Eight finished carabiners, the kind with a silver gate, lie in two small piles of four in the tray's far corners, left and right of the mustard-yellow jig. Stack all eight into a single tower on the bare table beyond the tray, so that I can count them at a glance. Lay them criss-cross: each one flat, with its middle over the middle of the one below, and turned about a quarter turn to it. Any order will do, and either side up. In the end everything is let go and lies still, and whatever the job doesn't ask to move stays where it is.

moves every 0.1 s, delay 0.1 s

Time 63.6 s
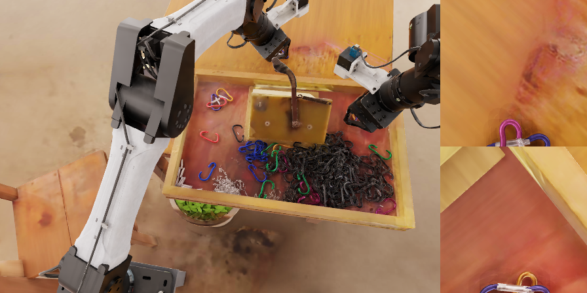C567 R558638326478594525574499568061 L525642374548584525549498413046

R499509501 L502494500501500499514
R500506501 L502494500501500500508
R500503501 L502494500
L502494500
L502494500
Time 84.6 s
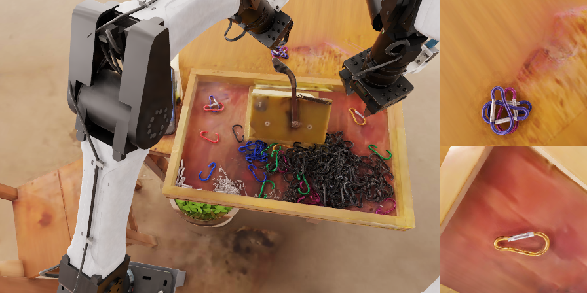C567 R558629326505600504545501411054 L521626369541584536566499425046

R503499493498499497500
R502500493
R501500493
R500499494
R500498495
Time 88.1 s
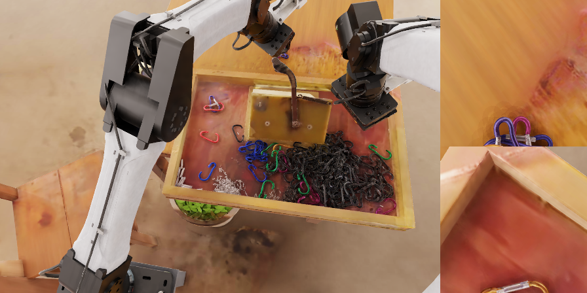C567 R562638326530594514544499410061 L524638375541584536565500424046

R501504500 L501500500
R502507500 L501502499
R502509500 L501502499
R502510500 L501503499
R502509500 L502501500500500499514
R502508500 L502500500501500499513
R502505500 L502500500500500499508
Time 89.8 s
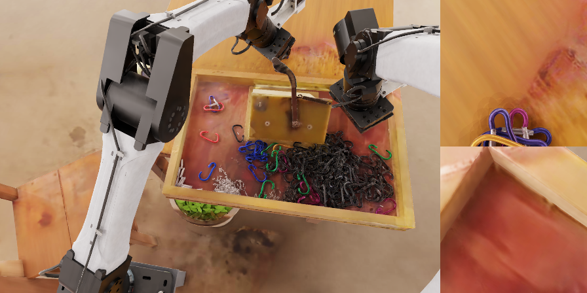C567 R562641327531594515544500410061 L523639373541584536566499425059

R501504498 L492429487498485499500
R501504498 L478432479492476501500
R501504497 L467434473488470503500
R501504497 L454445464484466505500
R500504497 L444456459482463507500
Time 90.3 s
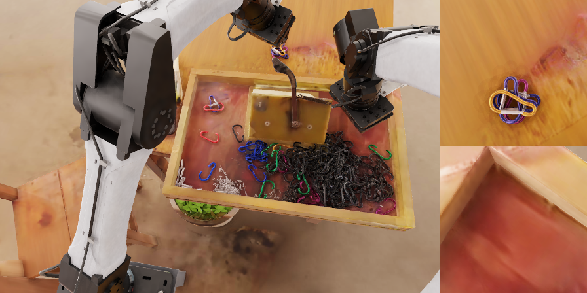C567 R562641327531594515544500410061 L517623368531588536580496440059

R500503497 L441470451481463507495
R500504497 L442480444480462507495
R500504497 L440492438480462508495
R500503497 L441497437482462508500
R500503497 L448500443484464507500
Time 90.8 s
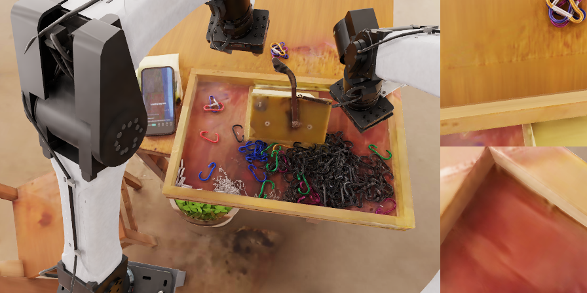C567 R562641327531594516544500410061 L500619350510597521598494479053

R500503497 L456500452486465507500
R500503497 L469499470493474504500
R500503497 L476500480498483502500
R500503497 L485498487501492500500
R500503497 L493494496503497498500
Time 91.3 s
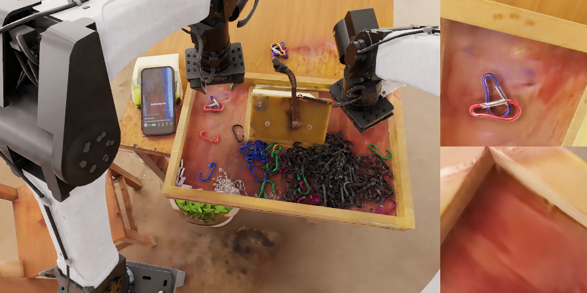C567 R562641327531594516544500410061 L488626334498600505600501509053

R500503497 L497496501503498498500
R500503497 L497500500501498499500
R500503497 L496498498
R500503497 L495496498
R500503497 L495495497
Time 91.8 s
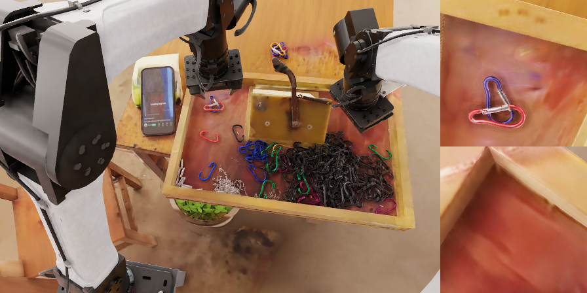C567 R562641327531594516544500410061 L488629334499600506600500510053

R500503497 L495495497
R500503497 L495495496
R500503497 L495495496
R500503497 L495495496
R499503497 L495495496
R499503498 L495495496
R500503497 L496495496
R500503497 L497495497
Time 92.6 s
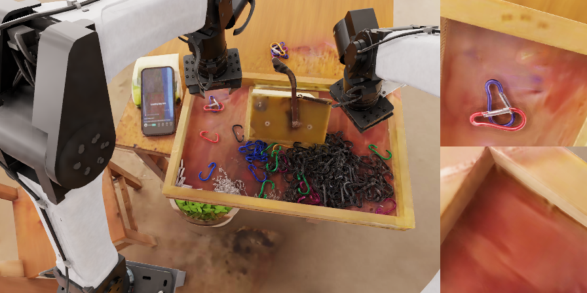C567 R562641327531594516544500410061 L487629335499600506599500511053

R500503497 L498495497
R500503497 L499495498
R500503497 L499495498
R500503497 L500494498
R499503497 L499495498
R499503498 L500494498
R500503497 L499495499
R500503497 L500494499
R500503497 L500494499
R500502499499500500495 L500491499510499501500
R500500500500500500495 L501487499520498501500
R500500499500500500494 L500488501527498502500
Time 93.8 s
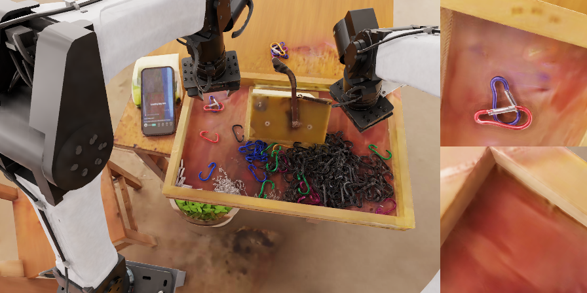C567 R562641327531594516544501410058 L485630333498600507599501512053

R500500499499500500494 L505487510532499502500
R500500498499500500494 L507490518535499501507
R500500498499500500494 L505495520535498501507
R500500498499500500494 L504496520533497501506
R500500498499500500494 L506493523533497500500
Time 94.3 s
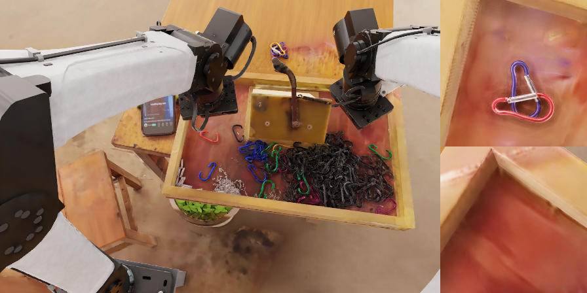C567 R563641327531594516544501410048 L483633328493594533599503512059

R500499498499500500494 L507499523525498500500
R500497498499500500495 L507506520517498500500
R500497498499500500495 L506502519511499500500
R500497498499500500507 L504502515507501500500
R500497498 L502501510505501501500
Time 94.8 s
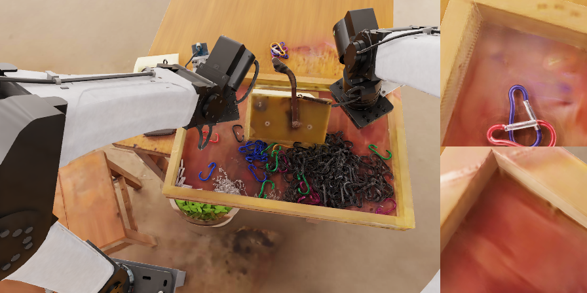C567 R563641327531594517544501410046 L483636331492586550599501514060

R500497498 L502500507504501501500
R500497498 L502500506503501501500
R500497498 L502500505503501502500
R500497498 L501501505503501502500
R500497498 L501501505503501502500
R500497498 L501501505503501502500
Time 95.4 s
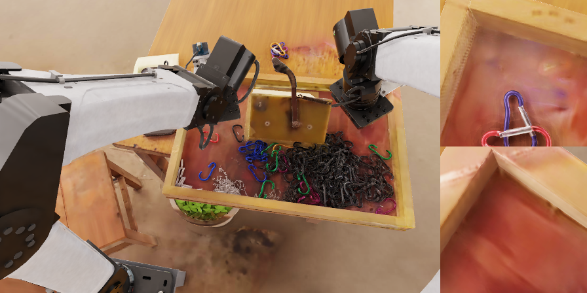C567 R563641327531594516544501410046 L484636332493586551599500514060

R500498498 L501501504502501502500
R500498500 L501501504502501502500
R500498500 L501501504
R500498500 L501500504
R500498501 L501500504
R500498501 L501500504
R499498501 L501500504
R499498501 L501500504
R499498501 L501500504
R500498501 L501500504
R500498501 L501499503
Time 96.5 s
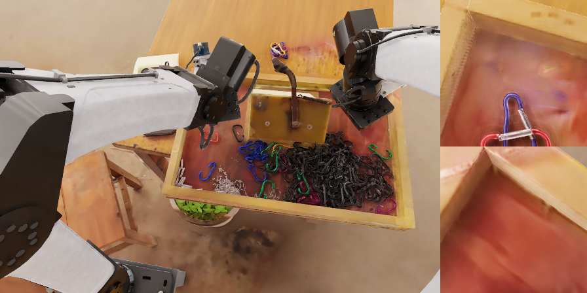C567 R563641327532594515544500410046 L484637333492585552599501514060

R500498501 L501498502
R500498501 L501498502
R500498501 L501498502
R500498501 L501498501
R499480504502500501509 L502501502
R499463506504500501500 L502504503
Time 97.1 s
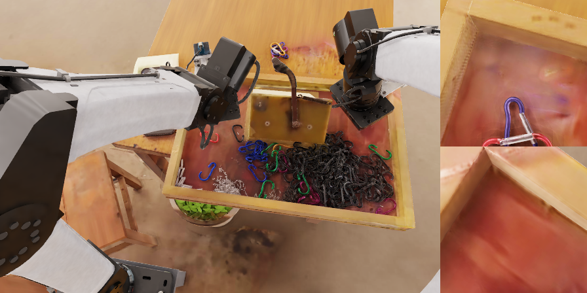C567 R563641326532594515544499410046 L484637333492585553599502513060

R496452511505497501500 L502506504
R493445519508494501500 L502507503
R486445529511483501500 L502506503
R479449535512472502500 L502506502
R473453539512464501500 L501504501
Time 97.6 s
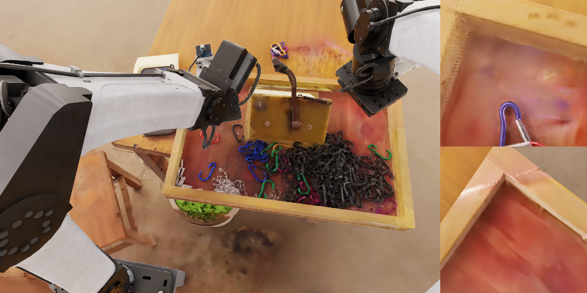C567 R562629328531594516549499413046 L484639334492585553599502513060

R469452544513460500500 L500503500
R467456548513458500500
R467461549512457500500
R466460550513456500500 L500502499
R466461551514456500500 L500502498
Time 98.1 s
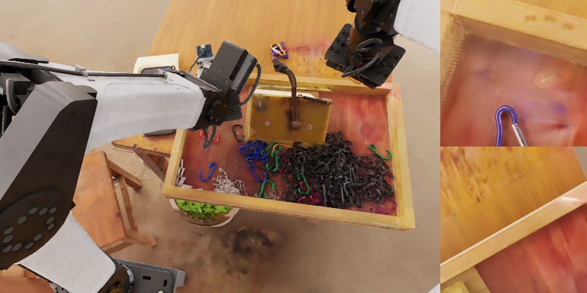C567 R553617338520593531582502443046 L485640335492584553599501513060

R468470552514457500500 L500502498
R470479552513457500500 L499502499
R469491551513457500500 L499501499
R468497551514456500500
R467499552516456501500
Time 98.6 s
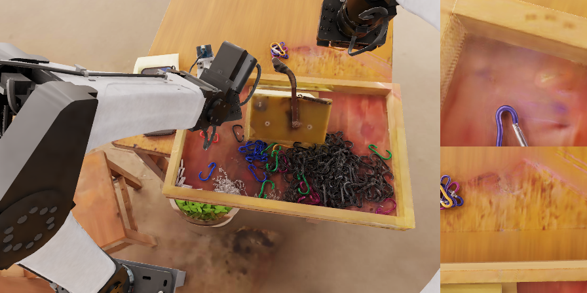C567 R544611351502591542599503488046 L485640334492584553599501513060

R467498554517456501500
R467497553517456502500 L500501499
R467497550516456502500 L500501499
R470499543515457503500
R473502536514459503500
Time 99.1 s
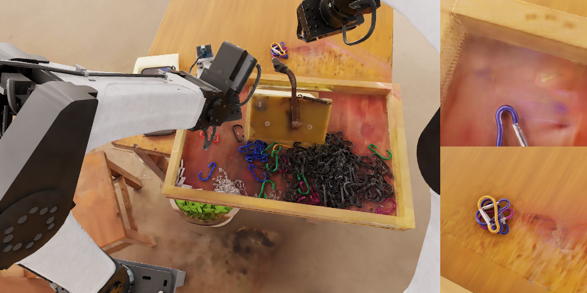C567 R534617364481588544593503536046 L485640334492584553599501513060

R474503528513469503500
R473503525512478503500
R479507517509488503500
R487510514507495503500
R488507513507496504500
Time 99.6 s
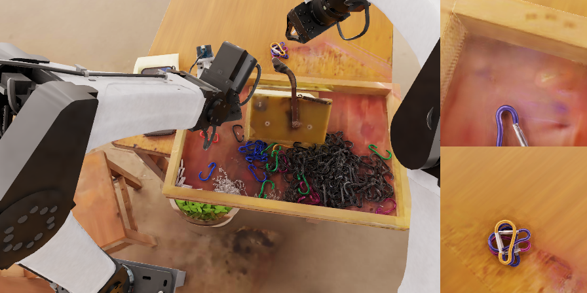C567 R529623369470586540581501559046 L485640334492584553599501513061

R489505513507497504500
R489498516509497504500
R489496516509497504500
R489496515508497504500
R489494515508497504500
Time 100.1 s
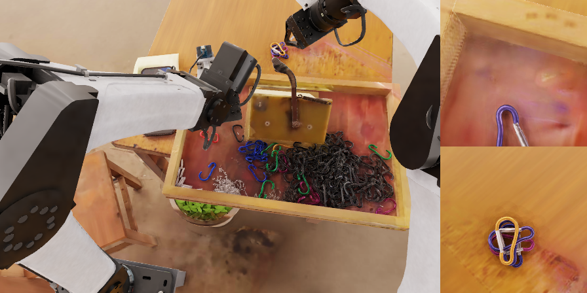C567 R529626369470587539581502559046 L485640334492584553599501513061

R489494515508497504500
R489494515508497504500
R489494515508497504500
R489494515508497504500
R490494514508497504500
R492496512506497503500
R495498509505498502500
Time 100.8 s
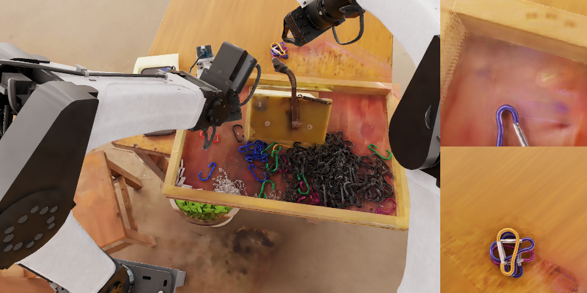C567 R527624371467585542580501560046 L485640334492584553599501513061

R497499506503499501500
R498498506503499501500
R498498505503499500500
R498498505503499500500
R498498505503499500500
R498498505503499500500
R499498505503499500500
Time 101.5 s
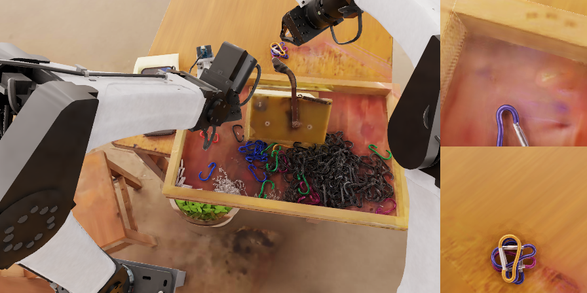C567 R526625371466584543579501561046 L485640334492584553599501513061

R499499504
R500499503
hold
hold
hold
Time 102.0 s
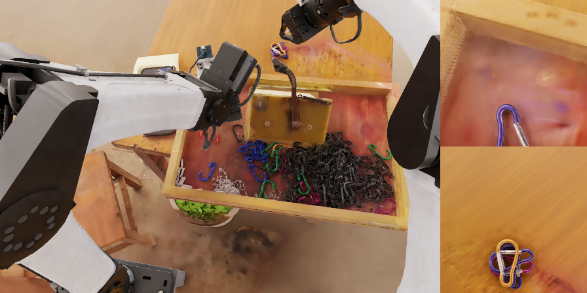C567 R526624372466583544579500561046 L484640334492584553599501513061

R494507506499501499507 L500500500500500500495
R488513510498503498500 L500500500500500500495
R486519511497504498500 L500500500500500500494
R489519507496505497500 L500500500500500500494
R497513504497505497500 L500500500500500500494
R504508504498506498500 L500500500500500500494
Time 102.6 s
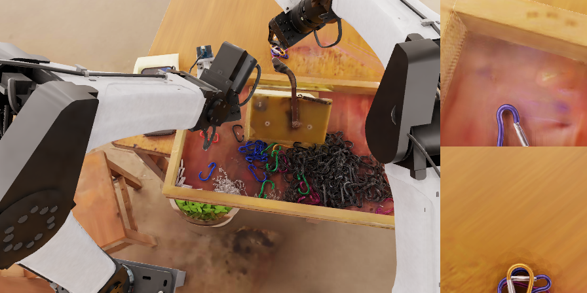C567 R520631375466584542578501562046 L484640334492584553599501513052

R506505504499505498500 L500500500500500500494
R505505504500505499500 L500500500500500500494
R505506504500504499500 L500500500500500500494
R504506504500504499500 L500500500500500500495
R504509503500503499500 L500500500500500500495
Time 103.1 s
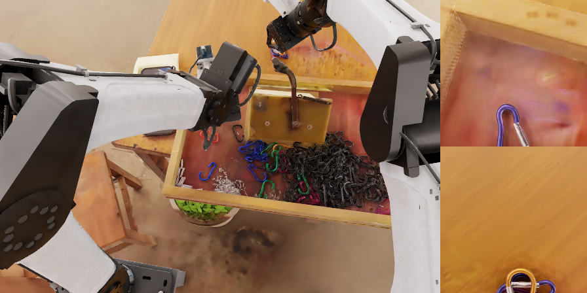C567 R520634375468585541579501561046 L484640334492584553599501513046

R504512502499503499500 L500500500500500500507
R505511501499503499500
R505509500499503499500
R505507500499503499500
R505504501500503499500
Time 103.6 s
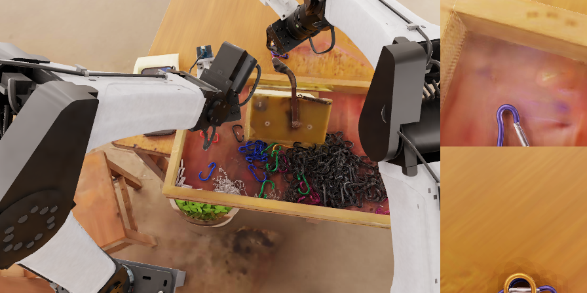C567 R520636376468585541580501561046 L484640334492584553599501513046

R504503501500503499500
R504503501500503499500
R505501501499503499500
R504501501500503499500
R504500501499503499500
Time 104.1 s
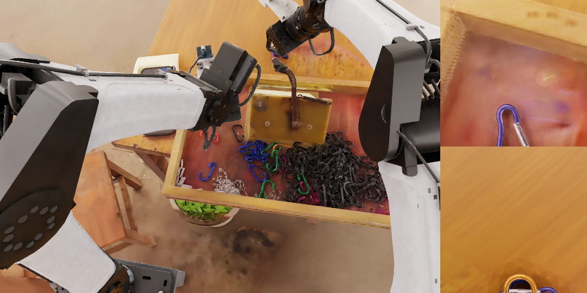C567 R520637376468585542580501561046 L484640334492584553599501513046

R505501501499503499500
R505501501499503499500
R504500501499503499500
R504500501499503499500
R505500501500503499500
R504499501500503499500
R504499501500503499500
R505500500499503499500
R505501500499503499500
R505501500499503499500
R505501500499503499500
R505501500499503499500
R505501500499503499500
R505501500499503499500
R504501500
R503501500
R502500499
R502501499
